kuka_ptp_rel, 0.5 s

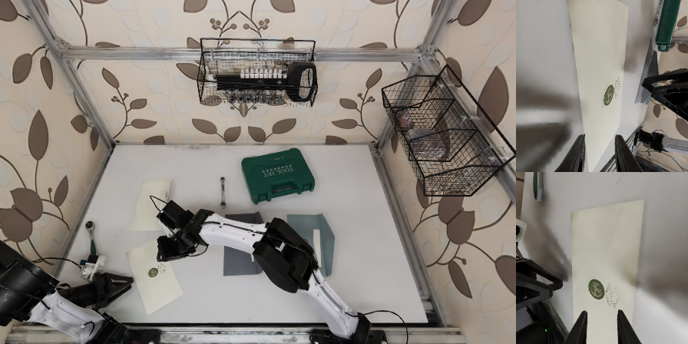R joints 60 135 107 -31 -22 39, 223 223 55, -10 62 -78, 44 -67 -59, 26. L joints 61 98 31 -64 48 49, 150 321 33, 44 -74 -51, 25 -44 86, 27. Camera -124 -58 887, 63 0 -78, 0 -100 0

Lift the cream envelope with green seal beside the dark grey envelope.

R: PTP_REL {A1 -0.02, A2 -0.12, A3 -0.23, A4 0.18, A5 0.00, A6 0.03}
R: GRIP(25.7)
L: PTP_REL {A1 -0.11, A2 0.45, A3 0.37, A4 -0.29, A5 -0.18, A6 0.17}
L: GRIP(26.6)
